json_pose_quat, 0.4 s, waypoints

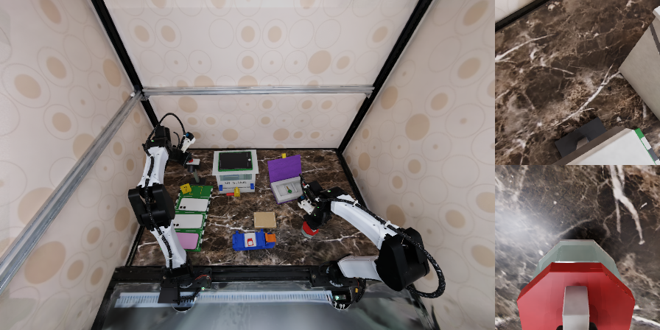R 187 -235 89, -2 -1 -100, 46 -89 0, 12. L 485 341 212, 51 -31 -80, -54 -84 -2, 0. Camera -130 60 887, 64 -1 -76, -1 -100 0
{"right": {"position": [0.187, -0.235, 0.089], "rotation": [0.002, 0.972, 0.234, -0.010], "gripper": 0.012}, "left": {"position": [0.485, 0.341, 0.212], "rotation": [0.080, 0.909, -0.272, 0.305], "gripper": 0.000}}

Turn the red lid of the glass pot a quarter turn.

{"right": {"position": [0.190, -0.232, 0.098], "rotation": [0.001, 0.972, 0.234, 0.003], "gripper": 0.005}, "left": {"position": [0.481, 0.342, 0.206], "rotation": [0.084, 0.913, -0.271, 0.293]}}
